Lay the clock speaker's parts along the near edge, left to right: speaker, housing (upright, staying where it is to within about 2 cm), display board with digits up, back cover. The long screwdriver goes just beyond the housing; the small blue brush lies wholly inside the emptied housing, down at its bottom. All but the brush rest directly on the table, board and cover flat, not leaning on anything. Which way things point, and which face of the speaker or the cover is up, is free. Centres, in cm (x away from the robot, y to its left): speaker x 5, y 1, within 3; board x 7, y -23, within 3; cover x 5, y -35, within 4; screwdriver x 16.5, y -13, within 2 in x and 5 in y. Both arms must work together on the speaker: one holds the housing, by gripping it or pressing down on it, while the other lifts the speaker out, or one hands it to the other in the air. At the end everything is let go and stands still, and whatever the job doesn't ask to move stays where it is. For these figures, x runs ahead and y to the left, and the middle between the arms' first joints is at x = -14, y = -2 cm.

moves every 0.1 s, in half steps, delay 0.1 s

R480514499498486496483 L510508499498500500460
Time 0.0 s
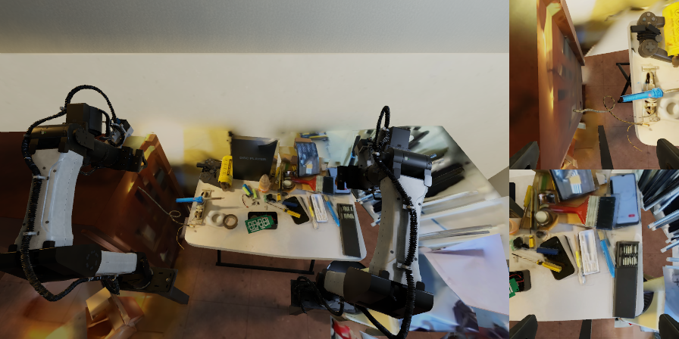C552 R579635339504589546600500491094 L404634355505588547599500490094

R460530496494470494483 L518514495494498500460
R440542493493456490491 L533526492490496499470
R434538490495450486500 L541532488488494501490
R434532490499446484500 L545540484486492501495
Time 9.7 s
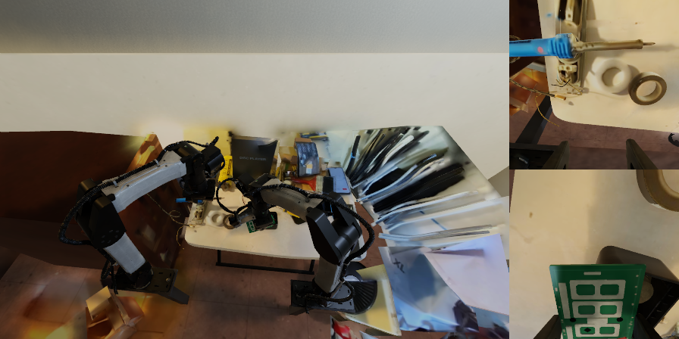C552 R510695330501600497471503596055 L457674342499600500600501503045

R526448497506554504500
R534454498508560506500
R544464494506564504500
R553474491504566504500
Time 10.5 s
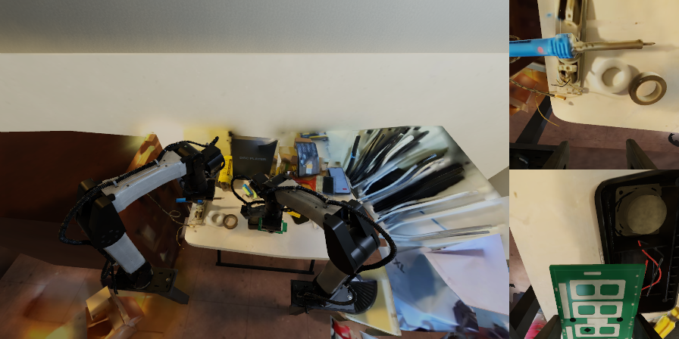C552 R522692326502600496523504597055 L457674342499600500600501503045

R546476499510568507500
R544478500510566507500
R544480500512566507500
R544480498512566507500
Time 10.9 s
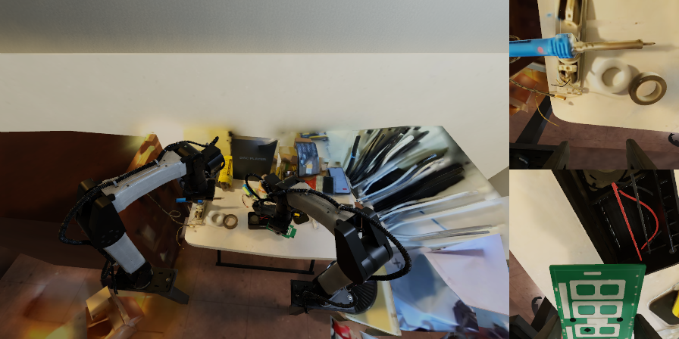C552 R531692325502600495550503586055 L457674342499600500600501503045

R542482498512566507500
R538482504512566505500
R534486504512564505500
R524498507512564505500
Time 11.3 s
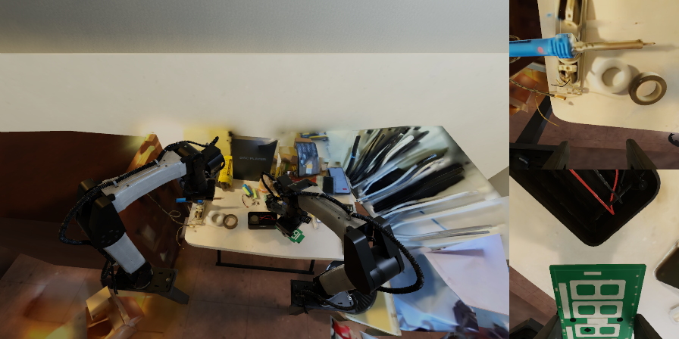C552 R538693323502600495573502568055 L457674342499600500600501503045

R516508509514564505500
R501522516514556505500
R495528522516546507500
R490522528518536507500
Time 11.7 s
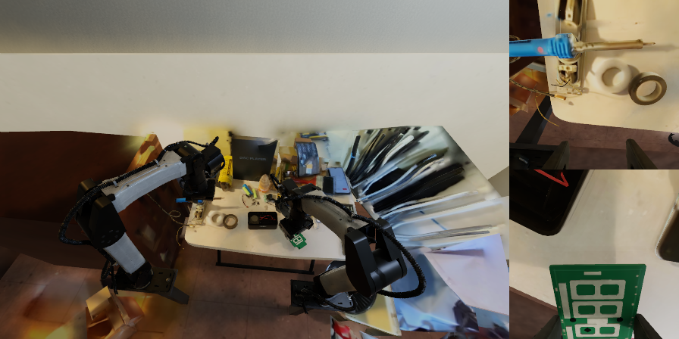C552 R541698320502600494587501549056 L457674342499600500600501503045

R490522528516526507500
R490520530514518507500
R491520526512512507500
R493516524512510505500
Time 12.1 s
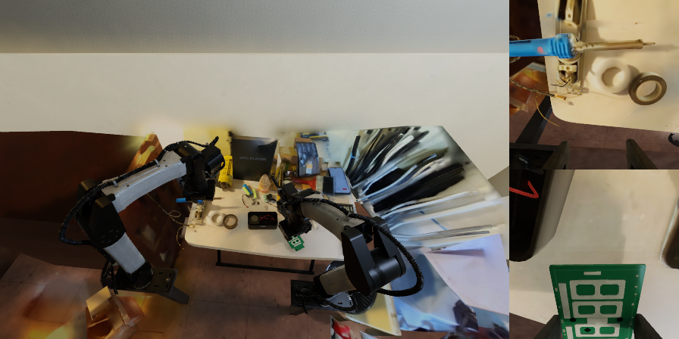C552 R541703321502600495590500543056 L457674342499600500600501503045

R493512524512510507500
R493510524512510505500
R493510524510508505500
R493512522510508505500
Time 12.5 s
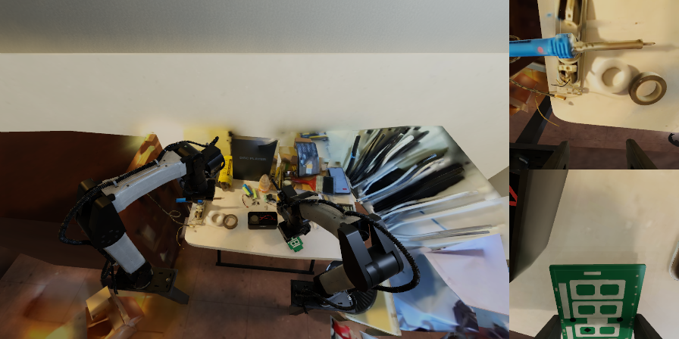C552 R541706321501600496591500542056 L457674342499600500600501503045

R493506522510508505500
R495500520510508505500
R495498520510508505500
R495498518510508505500
R495498518510508505500
R495498518510508505500
R495498518510508505500
R495498518510508505500
R495498518510508505500
R495492518510508505500
R495486518510508505500
R495480518510508505500
R495474520510508505500
R495480520510508505500
R495486520510508505500
R495492520510508505500
R495498520510508505500
R495498520510508505500
R495498520510508505500
R495496520510508505500
R495496518510508505500
R495496518508508504500
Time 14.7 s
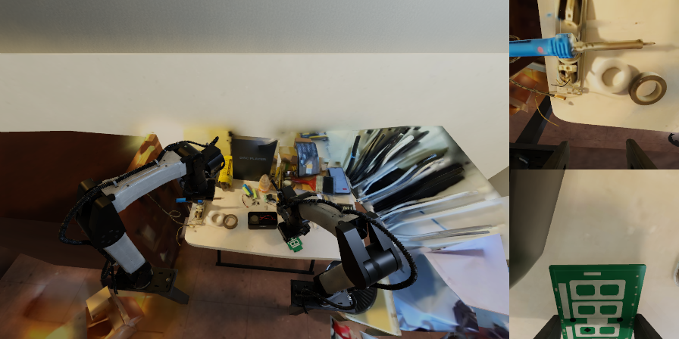C552 R541707322501600496591500542056 L457674342499600500600501503045

R495496516508506504500
R495496516508506504500
R495496516508506504500
R495496516508506504500
R495490516508506504500
R495484516508506504500
R495478516508506504500
R495474516508506504500
R495480516508506504500
R495486516508506504500
R495492518508506504500
R495496516508506504500
R495496516508506504500
R495496516508506504500
R495496516508506504500
R497496514508506504500
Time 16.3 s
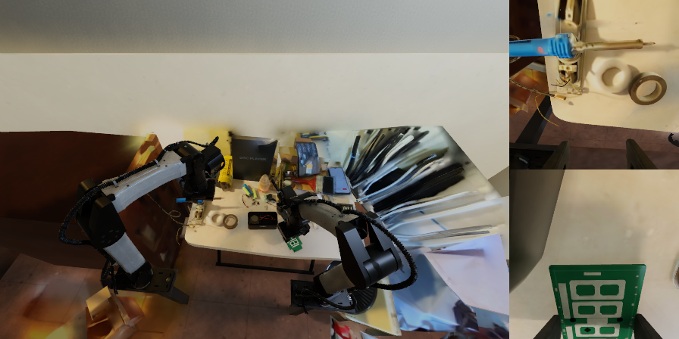C552 R540707322501600497591500541056 L457674342499600500600501503045

R497496514508506504500
R497496514508506504500
R497496514506504504500
R497496514506504504500
R497496514506504504514 L508502500
R497496514506504504513 L516504499
R497468510506504504508 L528508500
R498440502504504502500 L536510500
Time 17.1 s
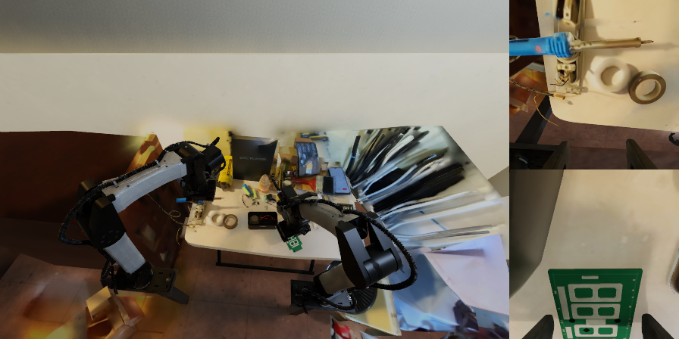C552 R541707323500600499592500540068 L459674341499600500600501501045

R496428500508496506500 L546514505
R494422502511488511500 L556514509
R496432498513474517500 L565510514504494496500
R496444496513462521500 L569508516506494494500
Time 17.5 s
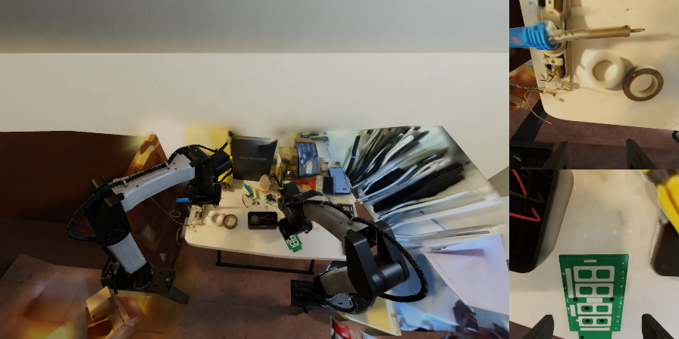C552 R541699324498600504590500543068 L464677339496600497600504500045

R490450497515454525500 L571508516506494494500
R482454495516448529500 L573510518506494494500
R476464493516444529500 L573512518506494492500
R470474490516444529500 L573512518506494492500
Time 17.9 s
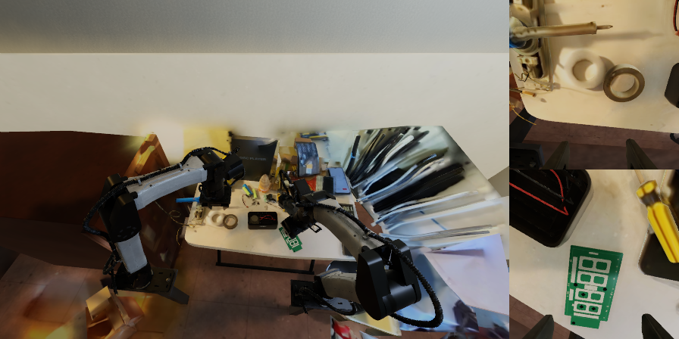C552 R541693325486598511580505560068 L472679338496600497600504500045

R464480494518442531500 L573512516506494492500
R460482500520442533500 L575512516506494492500
R456480508524442533500 L575514514506494494500
R451480513528442536500 L575514514504494494500
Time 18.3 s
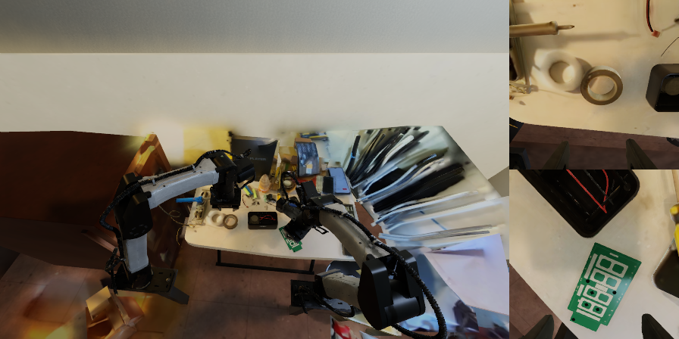C552 R539693323474596509563510577068 L481681337496600498600504500045

R447480513528444536500 L573514514504494494500
R447480515530444538500 L569514512504494494500
R445478515530444538500 L566518510504494496500
R445480513530444538500 L566520508502494496500
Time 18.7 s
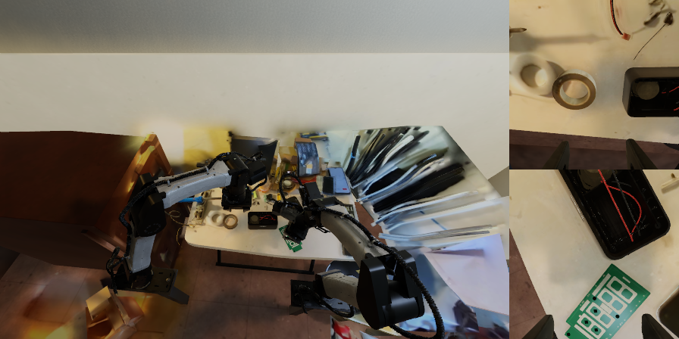C552 R535693323461591510544509589068 L489683338498600499600502501045

R445484513528444538500 L564526508
R447486511526444538500 L560532507
R458484508520458529500 L542524506
R462482508520460529500 L538526506
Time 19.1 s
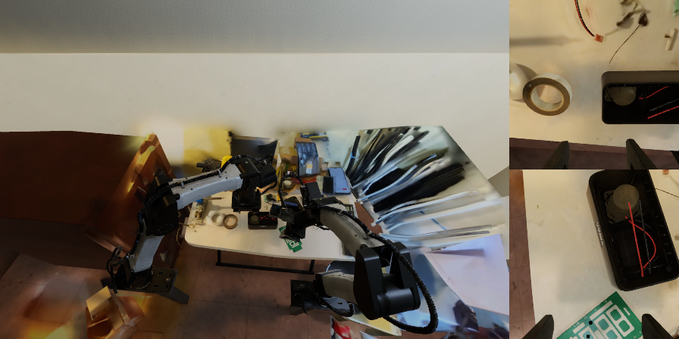C552 R529694325446584507519505598068 L498687338497600499600503501045

R464480506520462529500 L538524506
R466482506518464529500 L542526508502496496500
R470480506517472525500 L537522510
R474480507517476523500 L535522510504498494500
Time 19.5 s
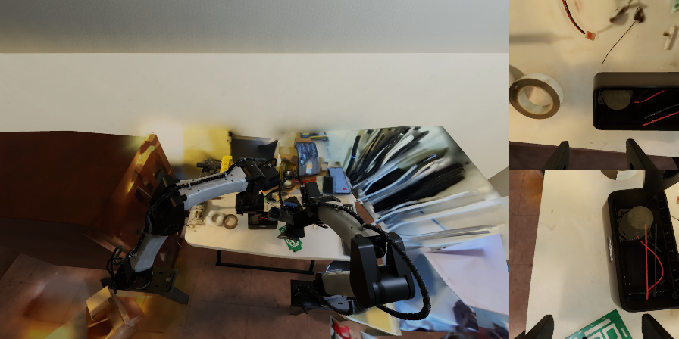C552 R527695325440580503505500600068 L500690337496600498600504501045

R476480507515478521500 L533518512504498494500
R478484505513478521500 L535520512504498494500
R478486505511478521500 L535524512502496494500
R480484505513478523500 L535526512502496494500
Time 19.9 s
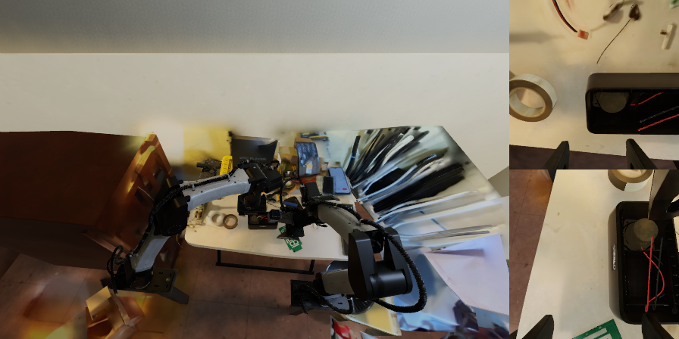C552 R526695325436577500496496600068 L501692336496600498600504501045

R480482507513480523500 L535524514504496494500
R482478507511484521500 L533518514504498492500
R482476507509488517500 L531512512504498492500
R482476507507492514500 L527510512504498492500
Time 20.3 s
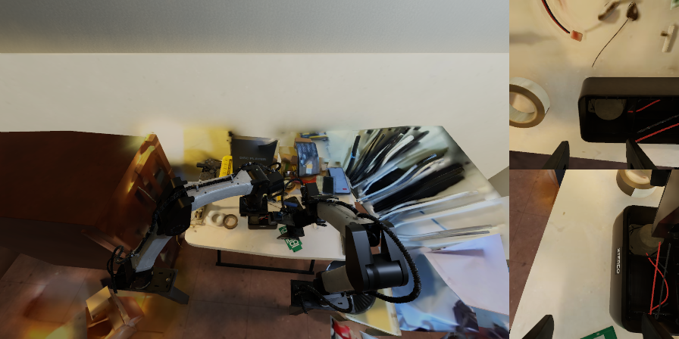C552 R526696325434575498490494599068 L503694337496600498600504502045

R483474509507494514500 L525508511504498494500
R483474509505494514500 L523508511504498494500
R483474509505496514500 L523508511502498494500
R483474509505496512500 L523508511502498494500
